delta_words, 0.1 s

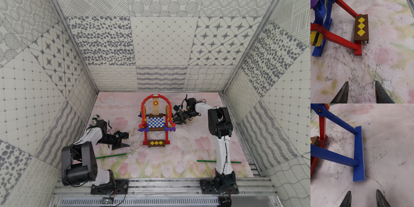R 132 845 531, -87 48 -13, -3 22 98, 38. L -168 794 342, 77 63 11, 5 12 -99, 41. Camera 881, 0 77 64, 100 0 0

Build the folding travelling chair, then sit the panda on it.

R left 2 near 5 tipnear 1 open 1 L right 28 down 22 away 15 tipaway 4 cw 1 tipright 4 close 1
